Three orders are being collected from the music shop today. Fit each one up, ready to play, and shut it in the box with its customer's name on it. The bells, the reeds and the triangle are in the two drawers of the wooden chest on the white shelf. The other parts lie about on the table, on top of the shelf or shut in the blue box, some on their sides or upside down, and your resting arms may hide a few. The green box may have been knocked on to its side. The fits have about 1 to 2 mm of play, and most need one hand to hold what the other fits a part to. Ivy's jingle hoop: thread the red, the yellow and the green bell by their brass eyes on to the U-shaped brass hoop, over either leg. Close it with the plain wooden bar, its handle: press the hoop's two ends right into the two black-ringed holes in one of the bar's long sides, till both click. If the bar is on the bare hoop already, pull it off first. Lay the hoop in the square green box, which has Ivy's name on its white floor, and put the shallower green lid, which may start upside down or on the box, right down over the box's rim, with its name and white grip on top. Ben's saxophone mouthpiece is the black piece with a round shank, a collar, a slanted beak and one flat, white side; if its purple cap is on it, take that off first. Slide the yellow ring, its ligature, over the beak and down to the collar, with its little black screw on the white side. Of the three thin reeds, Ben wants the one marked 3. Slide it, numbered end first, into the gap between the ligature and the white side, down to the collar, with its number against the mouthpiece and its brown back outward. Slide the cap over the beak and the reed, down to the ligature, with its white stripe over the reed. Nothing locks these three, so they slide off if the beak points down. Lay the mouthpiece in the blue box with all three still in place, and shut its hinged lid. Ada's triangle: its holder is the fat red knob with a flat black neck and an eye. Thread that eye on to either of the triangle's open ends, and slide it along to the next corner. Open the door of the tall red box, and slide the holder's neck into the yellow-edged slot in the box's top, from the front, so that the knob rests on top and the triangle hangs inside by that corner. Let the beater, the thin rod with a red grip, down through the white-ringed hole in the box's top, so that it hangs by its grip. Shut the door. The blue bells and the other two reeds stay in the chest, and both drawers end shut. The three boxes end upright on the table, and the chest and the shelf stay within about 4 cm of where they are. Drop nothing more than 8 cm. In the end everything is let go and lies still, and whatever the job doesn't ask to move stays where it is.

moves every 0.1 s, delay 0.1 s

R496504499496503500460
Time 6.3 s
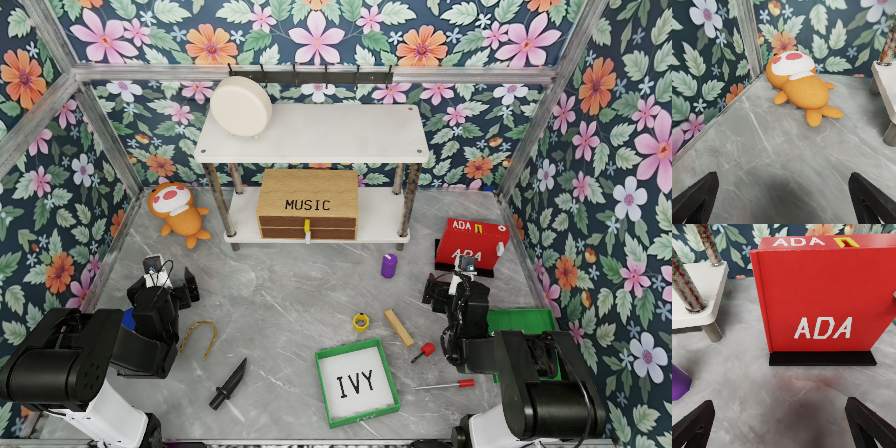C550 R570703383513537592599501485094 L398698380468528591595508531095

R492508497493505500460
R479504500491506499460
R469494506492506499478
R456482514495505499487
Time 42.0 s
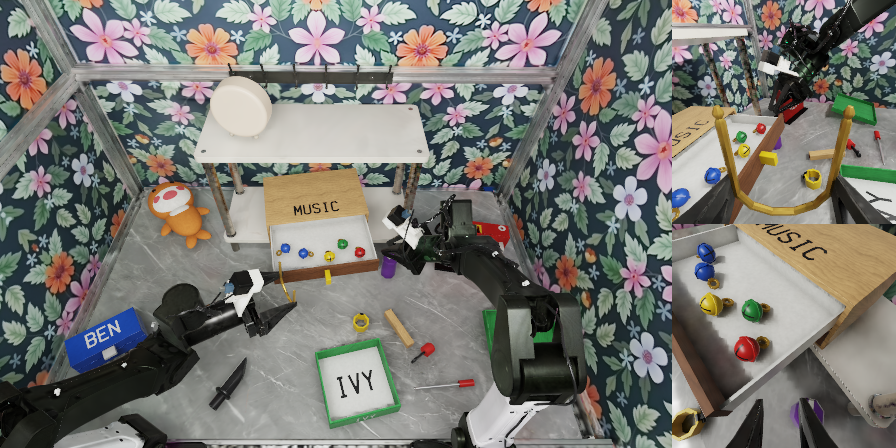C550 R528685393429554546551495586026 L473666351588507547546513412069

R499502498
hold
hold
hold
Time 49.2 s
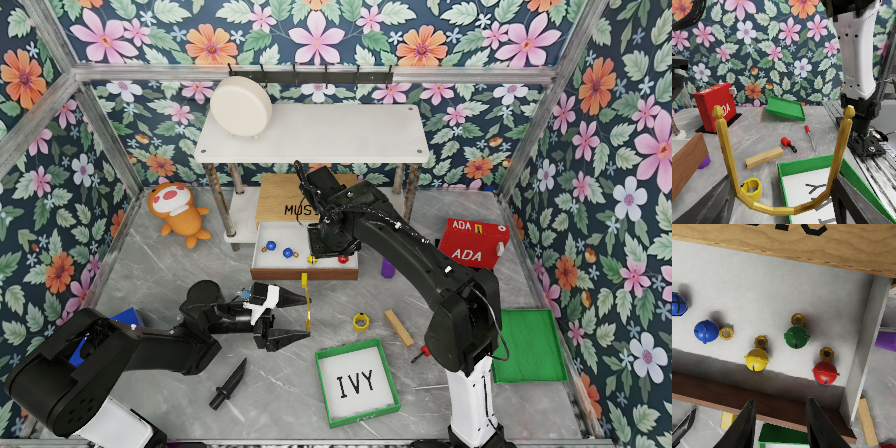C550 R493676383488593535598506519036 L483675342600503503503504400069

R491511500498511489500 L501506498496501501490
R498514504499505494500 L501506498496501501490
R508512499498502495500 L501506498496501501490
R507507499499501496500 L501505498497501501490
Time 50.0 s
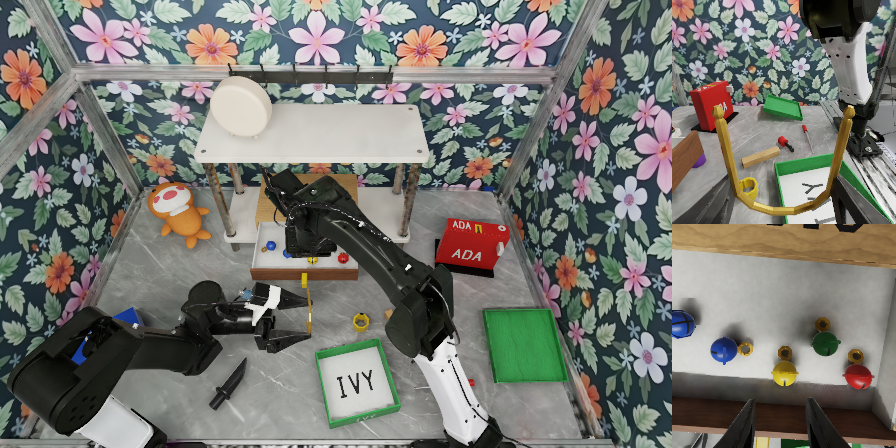C550 R486679384498594534600499510036 L483676341600504502502501400069

R505503499
R503500500
R501497500
R501495500
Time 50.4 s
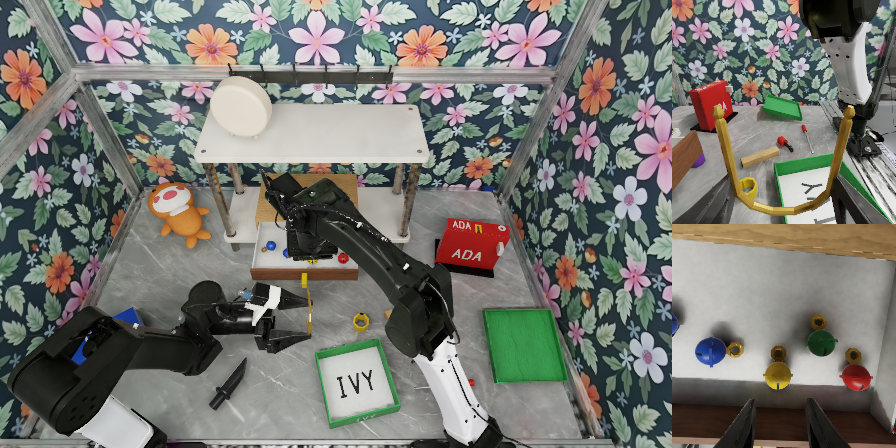C550 R487681383501594533599496509036 L483676341600504501501501400069

R500496500
R500496500
R500496500
R500496500
R500496500
R500496500
R500496500
R500496500
R500496500
R500497500
R500497500
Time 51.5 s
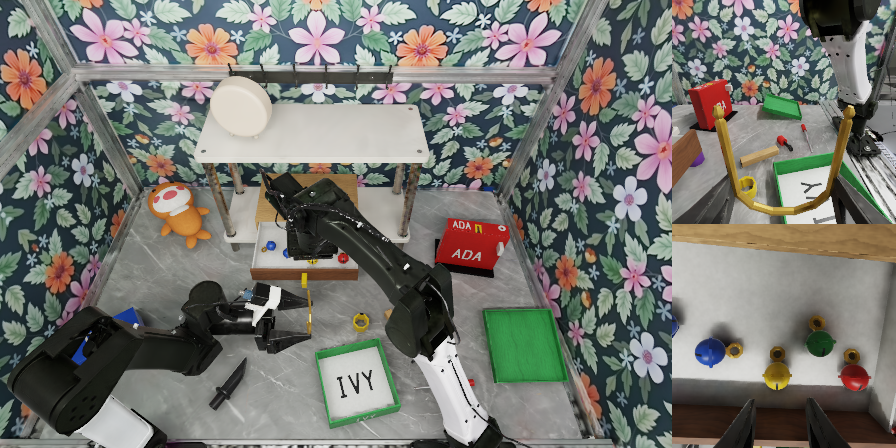C550 R487681383501594534600496509036 L483676341600504501501501400069

hold
hold
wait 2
R494505503
R489510506501500502500
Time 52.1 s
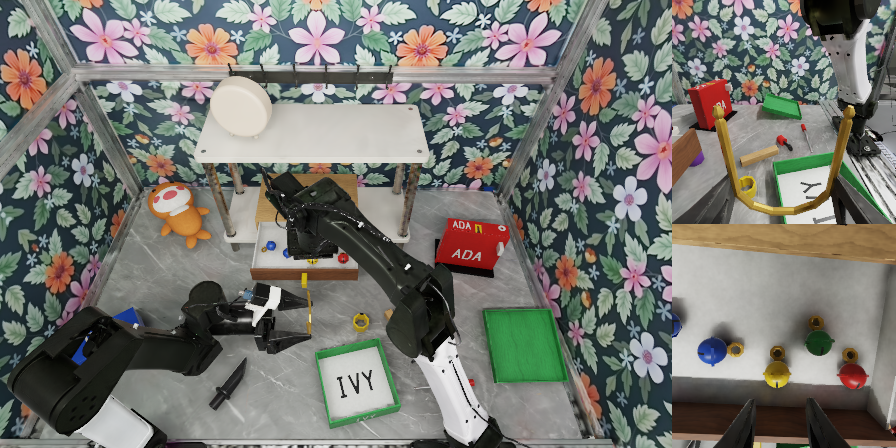C550 R487680383500594534600497509036 L483676341600504501501501400068

R490511505
R492521506
R495527505
R497527504497500498500
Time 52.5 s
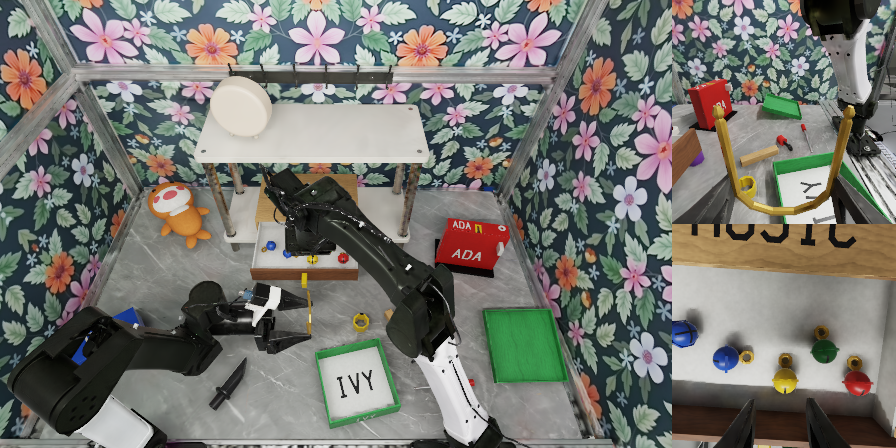C550 R485679385497593537600499509036 L483676341600504501501501400068

R498527504497500498500
R498524504
R499527503497500498500
R499524501497499498500
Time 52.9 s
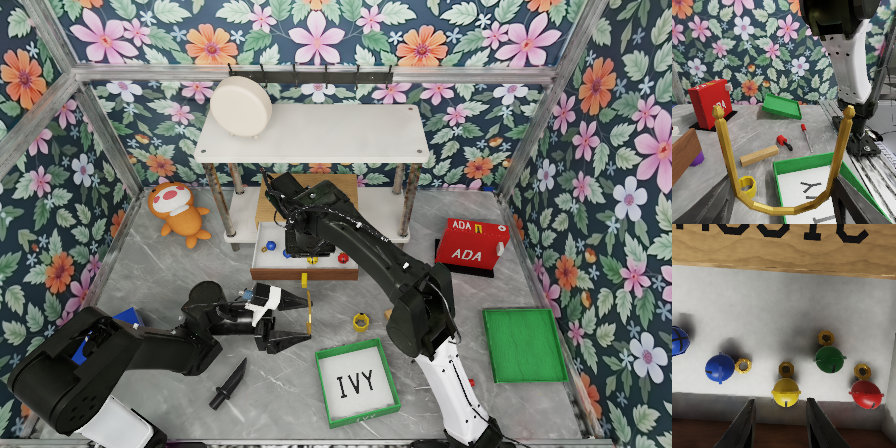C550 R485682387498593537600499508036 L483676341600504501501501400068

R499522500497499498500
R500521500497499497500
R501521499496499497500
R501520499496499497500
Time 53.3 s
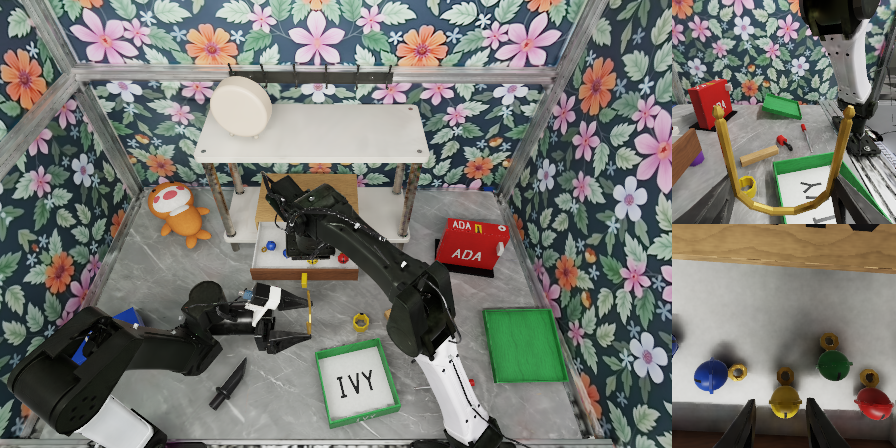C550 R485685387498593536600499508036 L483676341600504501501501400068

R501520498496499497500
R500519498496499497500
R500519498496499497500
R500519498496499497500
R500519498496499497500
R500518498497499497500
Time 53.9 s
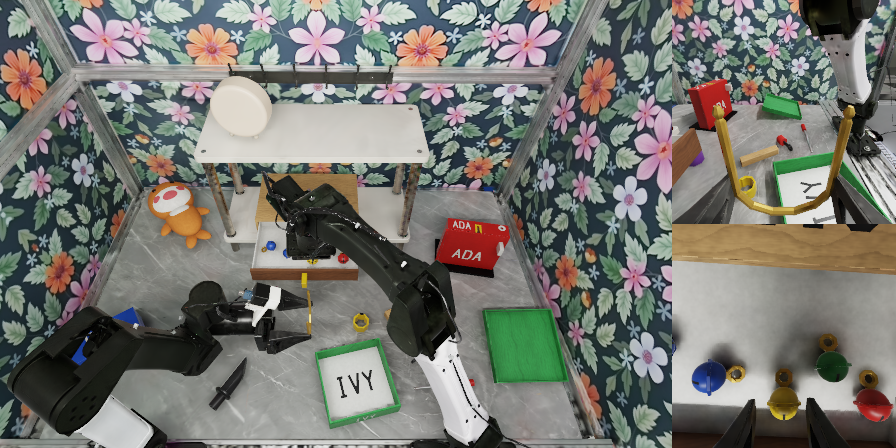C550 R485685387499593536600499508036 L483676341600504501501501400068

R500517498497499498500
R499513499
R498506500
R498501501
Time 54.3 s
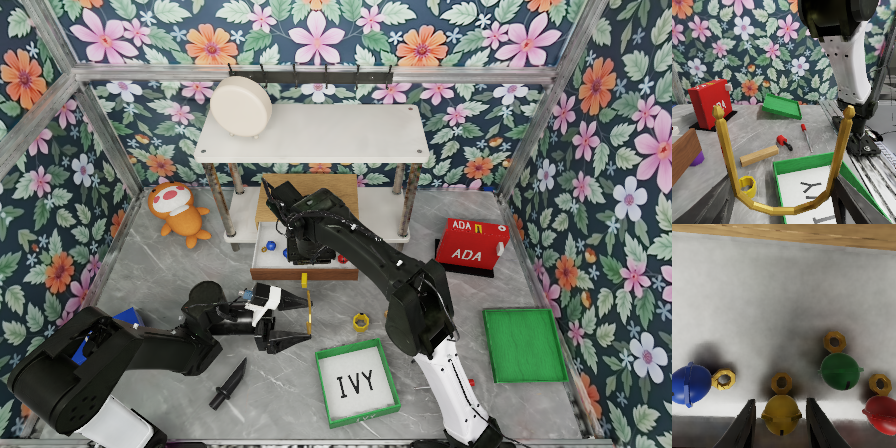C550 R486690386501594533600496508036 L483676341600504501501501400068

R499498500
R499497500
R500497500
R500497500
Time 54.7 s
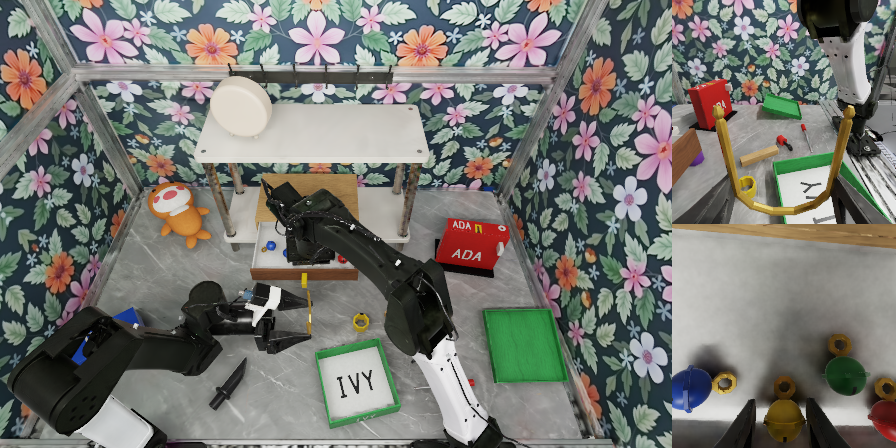C550 R485690387500594533600497509036 L483676341600504501501501400068

R500498500
R500497500
R500498500
R500498500
R500498500
R500498500
R500498500
R500498500
R500498500
R500498500
R500498500500500500493
R500498500500500500493
R500498500500500500486
R500499499500500500486
R501500499500500500486
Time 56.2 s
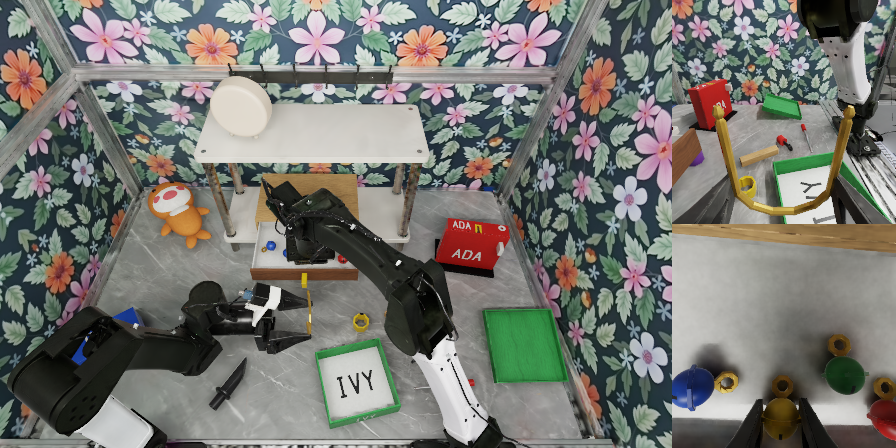C550 R485690387500594534600497509025 L483676341600504501501501400068

R501500499500500500486
R500500499500500500493
R501500499500500500493
R501500499500500500493
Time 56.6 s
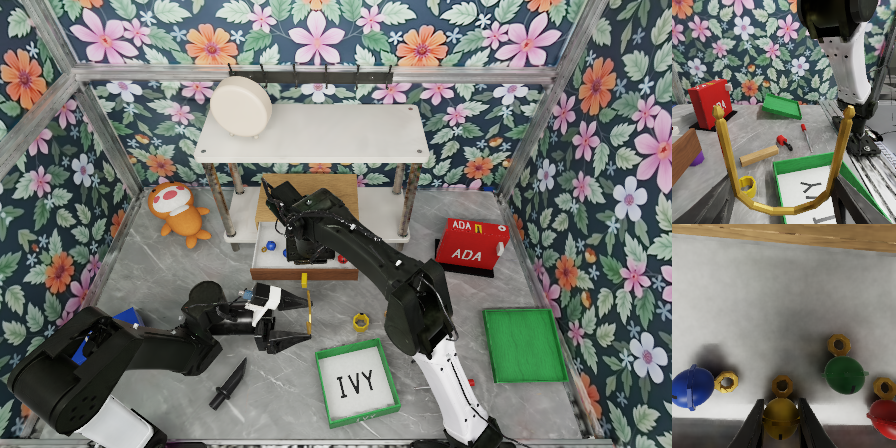C550 R485690387500594534600497509024 L483676341600504501501501400068

hold
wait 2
R505494492498500498490
R510488485496500496490
R514473478496498496490
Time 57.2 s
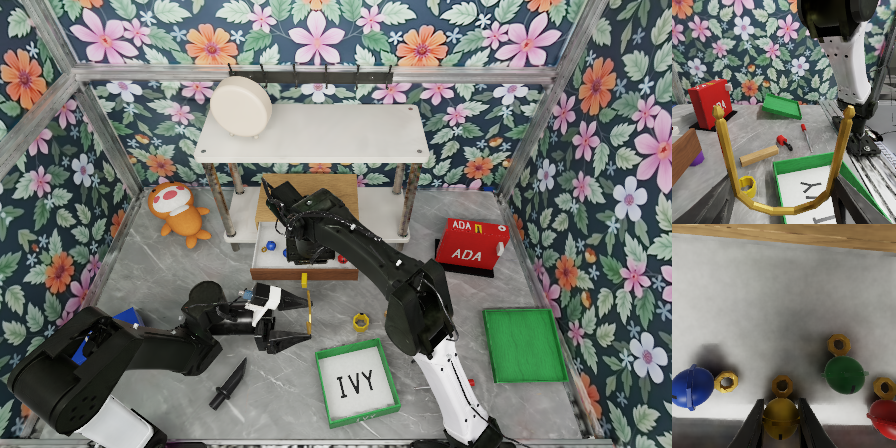C550 R486690386500594533600497509024 L483676341600504501501501400068

R516459475496497497490
R510441473500488503490
R503429471503480508490
R497434463504467511490
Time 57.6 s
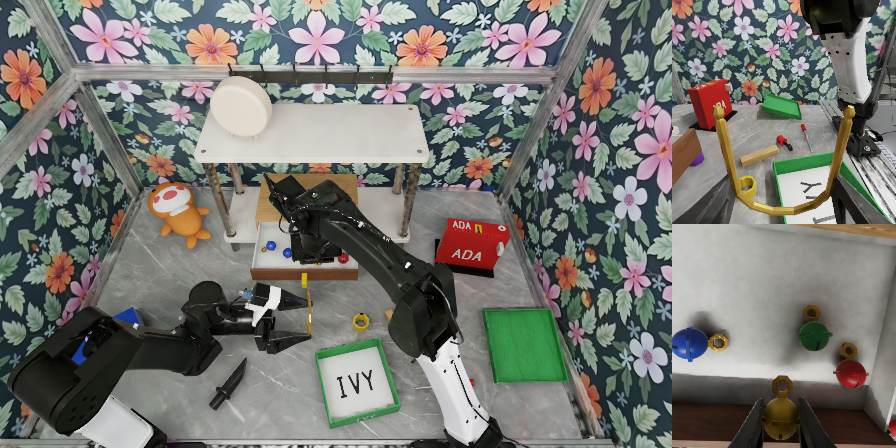C550 R490681381501595530599495513024 L483676341600504501501501400068

R490444458505458513490
R489459453504453512490
R487468453504452512490
R484472457507452513490
